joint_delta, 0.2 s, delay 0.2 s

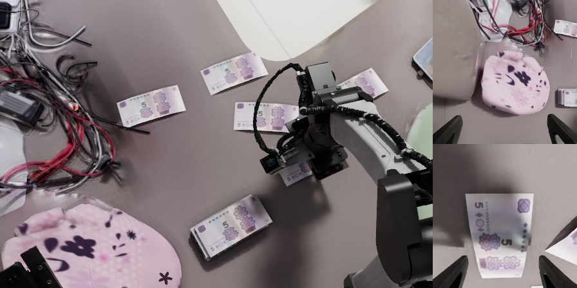R joints -16 99 60 -49 0 -102, 285 -283 29, 3 -2 -100, 100 -8 3, 80. L joints 13 78 99 -83 7 10, 283 245 305, 48 -2 -88, 1 -100 2, 94. Camera 113 32 950, 29 -17 -94, -50 -87 0

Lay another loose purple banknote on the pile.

R500518499504501499501 L500500500500500500501
